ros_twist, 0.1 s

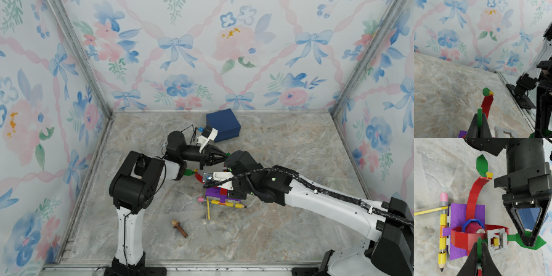R 263 12 177, 50 40 -77, 86 -14 49, 3. L 349 3 180, -17 -99 3, -93 17 34, 3. Camera -119 70 881, 62 0 -78, 0 -100 0

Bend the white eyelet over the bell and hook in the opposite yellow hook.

right_twist: {linear: {x: -0.023, y: 0.003, z: 0.005}, angular: {x: 0.06, y: 0.31, z: -0.02}}
right_gripper: {position: 0.000}
left_twist: {linear: {x: 0.006, y: 0.002, z: 0.011}, angular: {x: -0.03, y: -0.03, z: 0.03}}
left_gripper: {position: 0.000}
